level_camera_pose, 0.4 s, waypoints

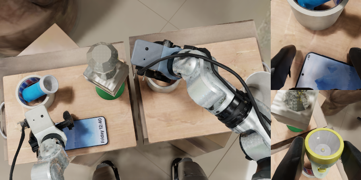R 24 729 250, -55 74 39, 28 -28 92, 45. L -215 883 137, -29 75 60, 90 0 44, 75. Camera 920, 0 97 24, 100 0 0
R506682312445574539528472592045 L446721284471575560590500544075

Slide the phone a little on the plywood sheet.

R506689312445574538527472592000 L447725284471575560590500543075
